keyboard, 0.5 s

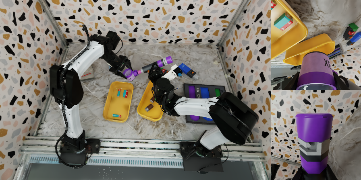R 92 617 491, -6 3 100, 46 89 0, 35. L -54 670 490, 56 82 -10, 56 -29 78, 51. Camera 842, -2 87 50, 100 2 0

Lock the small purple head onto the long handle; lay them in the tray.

R> x13 L> d2 r1 s1 x13
